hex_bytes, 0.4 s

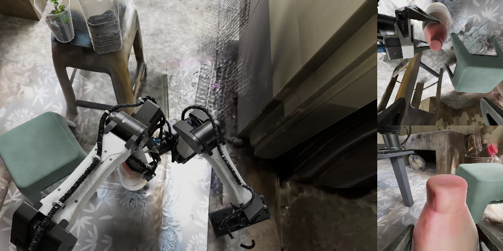R -52 974 248, -86 6 -51, -51 0 86, 74. L -73 774 237, -18 97 18, -74 -1 -67, 94. Camera 1244, 14 91 38, 99 -16 0

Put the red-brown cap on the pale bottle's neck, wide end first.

805800800800800800532800800800800800800000
